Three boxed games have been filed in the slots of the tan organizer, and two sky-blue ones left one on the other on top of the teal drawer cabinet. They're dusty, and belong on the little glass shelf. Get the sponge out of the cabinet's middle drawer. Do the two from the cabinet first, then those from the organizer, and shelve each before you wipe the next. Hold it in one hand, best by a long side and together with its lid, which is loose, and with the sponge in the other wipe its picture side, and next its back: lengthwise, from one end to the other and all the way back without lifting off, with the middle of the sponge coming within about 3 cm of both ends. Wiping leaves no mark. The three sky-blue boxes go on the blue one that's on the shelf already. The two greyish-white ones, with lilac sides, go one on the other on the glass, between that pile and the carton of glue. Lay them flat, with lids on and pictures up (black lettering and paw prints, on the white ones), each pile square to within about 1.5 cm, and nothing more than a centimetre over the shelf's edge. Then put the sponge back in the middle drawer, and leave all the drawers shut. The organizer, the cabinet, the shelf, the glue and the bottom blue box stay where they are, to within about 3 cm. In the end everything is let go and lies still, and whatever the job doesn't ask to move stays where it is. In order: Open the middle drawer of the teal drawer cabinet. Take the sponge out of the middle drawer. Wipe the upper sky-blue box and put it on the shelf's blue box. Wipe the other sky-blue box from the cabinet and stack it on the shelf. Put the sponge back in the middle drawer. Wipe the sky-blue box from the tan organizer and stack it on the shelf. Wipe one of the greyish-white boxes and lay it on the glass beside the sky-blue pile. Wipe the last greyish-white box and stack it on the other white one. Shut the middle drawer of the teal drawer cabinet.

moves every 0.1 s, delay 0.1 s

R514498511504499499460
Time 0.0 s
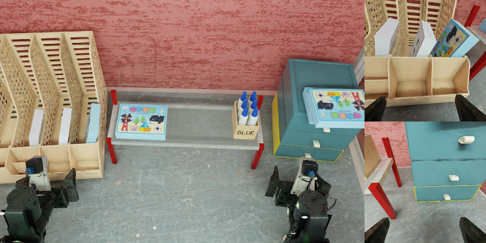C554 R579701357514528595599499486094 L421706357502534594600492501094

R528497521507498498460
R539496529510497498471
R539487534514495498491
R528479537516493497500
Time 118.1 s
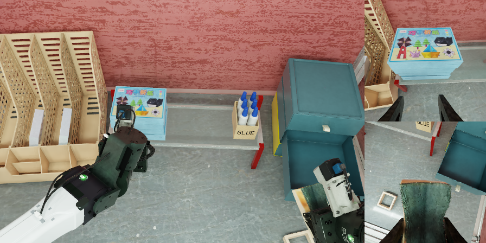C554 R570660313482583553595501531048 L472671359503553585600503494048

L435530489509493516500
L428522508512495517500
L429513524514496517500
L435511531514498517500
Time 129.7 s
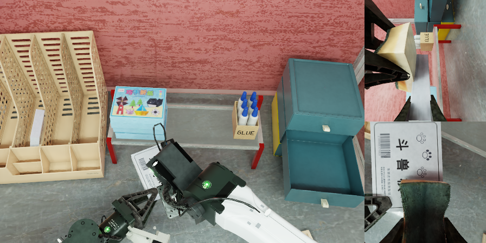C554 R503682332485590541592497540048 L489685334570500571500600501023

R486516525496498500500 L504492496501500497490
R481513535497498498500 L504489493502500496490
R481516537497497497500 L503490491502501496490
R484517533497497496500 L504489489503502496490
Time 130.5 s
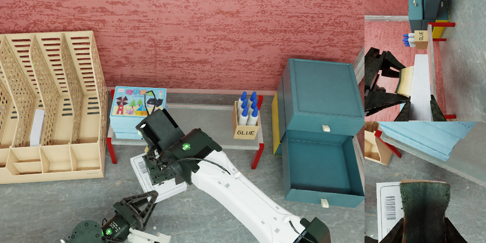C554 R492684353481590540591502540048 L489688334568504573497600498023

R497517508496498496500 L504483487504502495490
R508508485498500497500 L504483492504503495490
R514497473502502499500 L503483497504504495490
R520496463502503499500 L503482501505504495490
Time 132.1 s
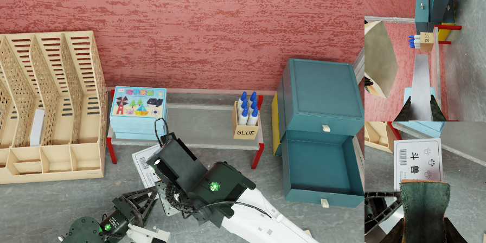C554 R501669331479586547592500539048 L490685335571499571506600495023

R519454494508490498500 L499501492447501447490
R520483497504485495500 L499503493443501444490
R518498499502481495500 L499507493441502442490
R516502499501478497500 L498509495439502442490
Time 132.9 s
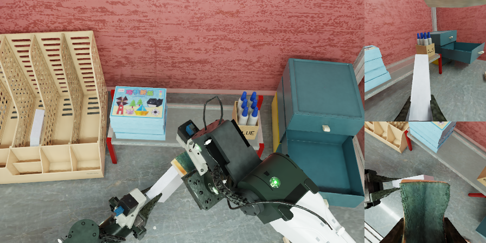C554 R512656331468583545578495563048 L490683334570498571571503430023

R511497492501473500500 L499508495440503441490
R509499494500472500500 L499506495440503441490
R507501496499472500500 L500505496441504442490
R506504495498473499500 L501504496442504442490
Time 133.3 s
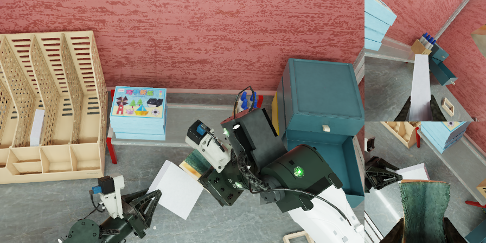C554 R518655331460583538563495578048 L490684334570498571551431448023

R503506496498475499500 L502502496442505442490
R498518495496480496500 L502502496457504457490
R495527495494484493500 L501503496473503473490
R490532497494489493500 L502502496485502486490
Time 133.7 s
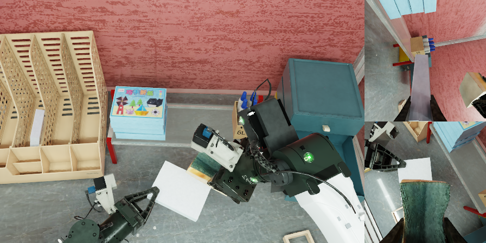C554 R521657332456585528547495588048 L490684334570498571508401490023

R488535500493493492500 L502503496492502493490
R490527499495496494500 L501503496495501496490
R493517500497497496500 L501503496497501498490
R497510501 L501503496
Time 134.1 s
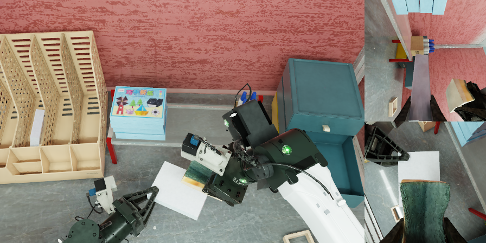C554 R518665331460589520541498591048 L490684334570498571500400498023

R498507501 L501503496
R498506501 L501503497
R498506501 L501503496
R498506501 L501502497
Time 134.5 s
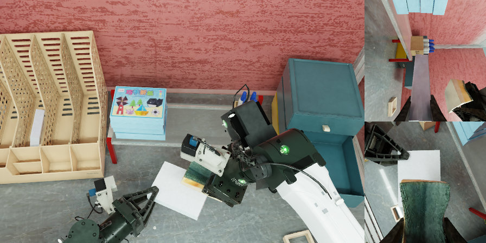C554 R518665331460589520541498591048 L490684334570498571500400498023

R498506501 L501503497
R498506501 L501503497
R498506501 L501503497
R498505501 L501503497
R498504500 L501502497
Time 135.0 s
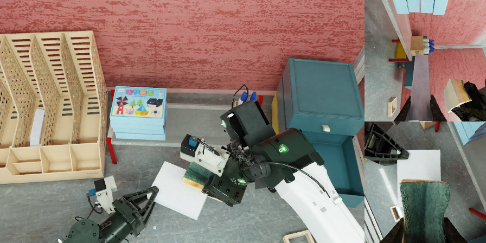C554 R518666332461590519541498591048 L490684334570498571499400498023

R499502500 L501502497
L501503497
L501503497
L501503497
L501502497
L501503497
L501503497
L500503497
L500503497
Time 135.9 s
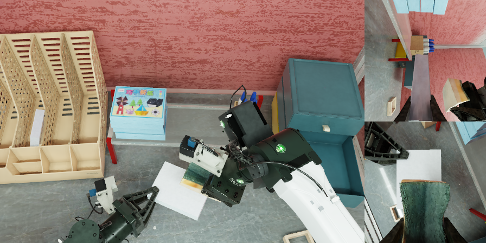C554 R518667332461590519540498592048 L490684334570498571499400499023

L500503498
L500503498
L500503498
L500503498
R500511499 L498504497
R500521499501500501500 L497505496498501501490
R501528499501500502500 L496506497
R499522501503500504500 L495504498
R497512504504501507500 L496503498
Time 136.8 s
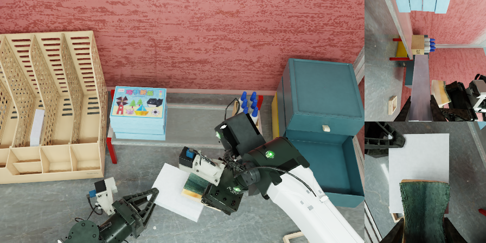C554 R519678330464592514540502592048 L490684333571499571499400499023

R496509505502501508500 L495502499
R497513504499501508500 L496499500
R498518502497501507500 L497496500
R486512509498501504500 L500493499
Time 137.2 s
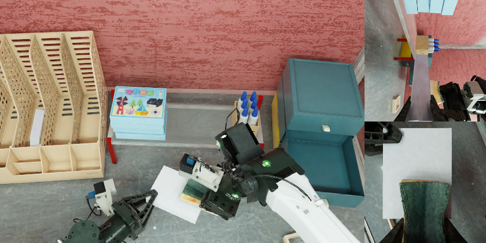C554 R518685330459590514540503592048 L489688333571503571502400503023

R473504517500500501500 L502488499503500497490
R465500520 L505484500504500496490
R460500519499500500500 L508483499505501496490
R460500514 L513481496506503495490
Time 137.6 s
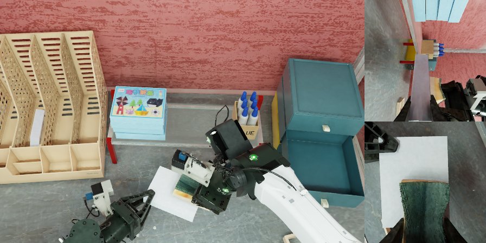C554 R512687335459590514539503592048 L487690334568507573505400505023

R465501514497501499500 L513480498506502494490
R469502515497502498500 L511480500506501494490
R469502515497502498500 L510480502506501495490
R480502509497503498500 L509479502506500495490
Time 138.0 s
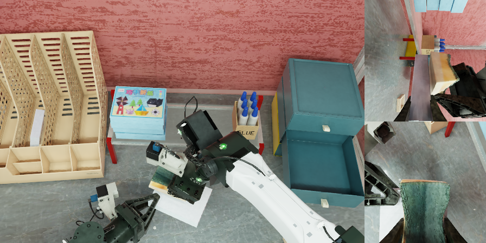C554 R498687340458590513536504593048 L490690332570507571505400505023

R492502503497503498500 L509479502505500495490
R515498493498503499500 L505480501505501495490
R530493487501503501500 L501480502505502495490
R540493480500503502500 L498479502505502495490
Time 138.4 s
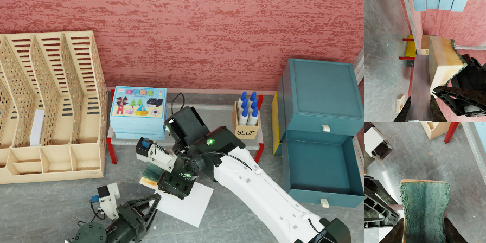C554 R495688342458590513536503593048 L491691332570508571505400505023

R544492477499503502500 L495477502506501494490
R541494479499502501500 L491476505507499494490
R537496480499502501500 L490478505506499494490
R538499478 L490479504506499494490
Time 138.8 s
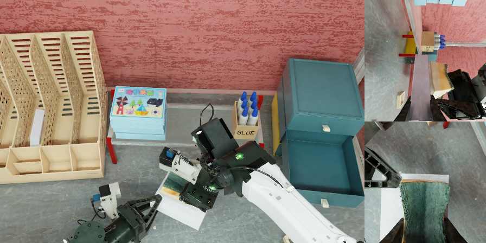C554 R508687335458590515540504592048 L491690331572507569505400505023

R540500476498502500500 L489479504506499494490
R529498482 L489478504506499494490
R515497488 L489477505506498494490
R506467493501498503500 L494482503506498494490
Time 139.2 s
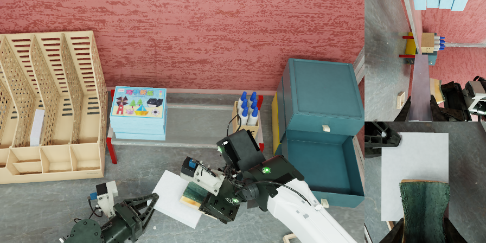C554 R518687330458589516542504591048 L489690332572506569504400505023

R506438494504497505500 L499489501505497495490
R509417494506498507500 L505483503520494511490
R511411492508500509500 L510482506532491529490
R527439481502508506500 L514488508541489545490
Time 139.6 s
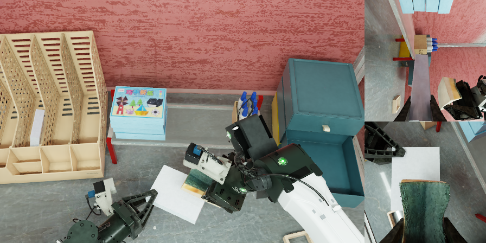C554 R519670332454586522541498591048 L490686333571500570505400495023

R540464475497515502500 L513494512544487553490
R553484473496523502500 L509500512544485558490
R559493477498529503500 L507505512543484561490
R565502475497533502500 L507507512542484564490
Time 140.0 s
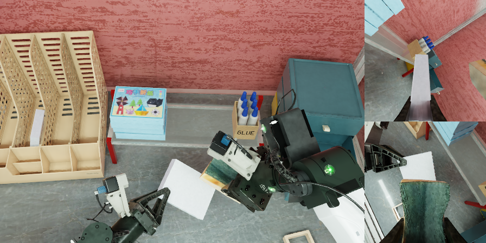C554 R530658327455584531553497584048 L495681334566498576547423457023

R566503475498535502500 L506507512542484565490
R564503476498535502500 L506506512541485566490
R563504476498535502500 L506505511539485567490
R563503478498534502500 L507504511537485568490
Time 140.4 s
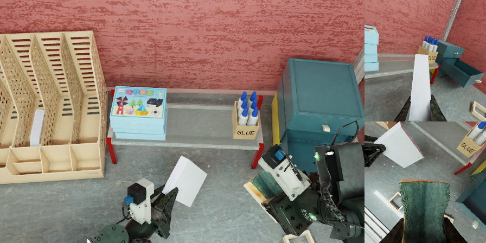C554 R551660319467583545579499561048 L499681335557499582581482444023

R562503478499534502500 L507503510536486569490
R541502484499523501500 L507505510534486571490
R519501489499512501500 L506506510532486572490
R503500494499503501500 L507506509530486573490
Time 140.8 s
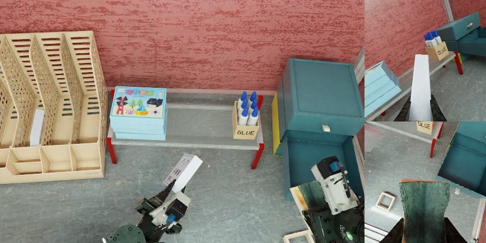C554 R569660314482583553594499533048 L503680337549499587576551459023

R501500496499502501500 L507506509528486573490
R500500496 L510507511524484570490
R500500496 L513509514520481566490
R501500496 L523514522511473551490
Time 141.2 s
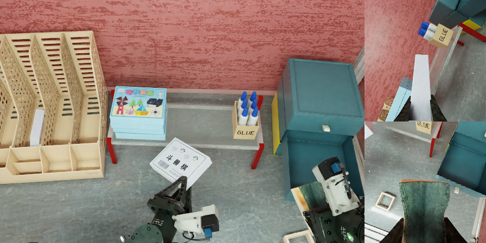C554 R570660314483583553595499532048 L507679339538499592532594488023

R501500496 L530519528505466538490
R501500496 L534523533499460525490
R501500496 L530525534496457517490
R501500496 L515523537496463511490
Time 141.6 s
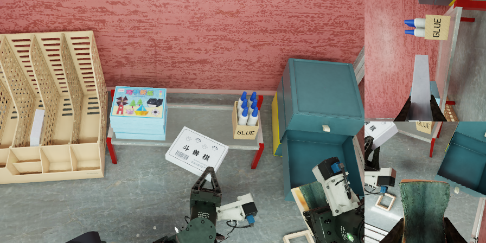C554 R570660314483583553595499532048 L522682348511498599503600501023

R500500497 L503521538496470508490
R500500496 L493521537496481507490
R500500496 L490520541496489507490
R501500497 L489517530496493507490
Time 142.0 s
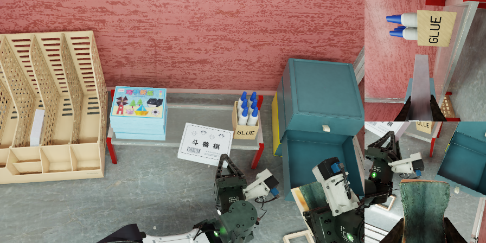C554 R570660314483583553595499532048 L528685359486499599503600502023

R501499497 L493514518496496506490
R501499497 L499513506497499506490
R501499497 L502512502497500505490
R501499497 L503511501497500505490
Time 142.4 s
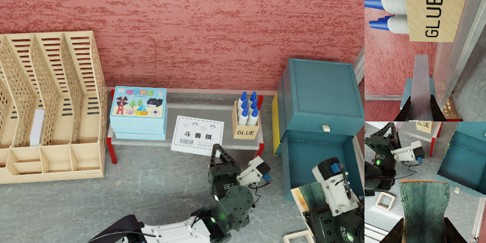C554 R570660313482583553595499532048 L525686365481499598501600501023

R501499497 L502511501497500505490
R501499497 L502511501497500505490
R500499497 L502511501497500505490
R500499497 L502511501497500504490
R500499497 L502511501497500505490
R501499497 L502510501498500504490
R500499497 L502509501498500503490
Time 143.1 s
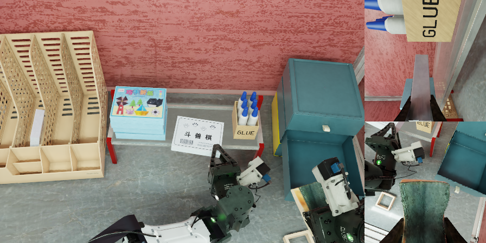C554 R570661313482583553595499532048 L525687365481500598500600500023

R500499497 L502509501498500503490
R500499497 L502508501498500503490
R501499497 L502508501498500503490
R500499497 L502508501
R500499497 L502507501
R500499497 L502507501
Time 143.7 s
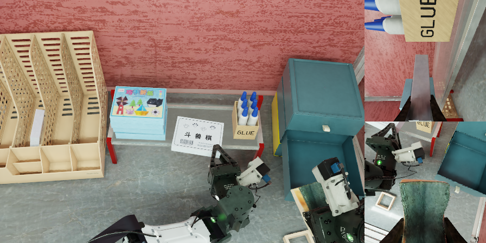C554 R570661313482583553595499532048 L525687365481500598499600500023

R501499497 L502507501
R501499497 L502507501
R500499497 L502507501
R500499497 L502506501
R500499497 L501505500
R501499497 L501502500
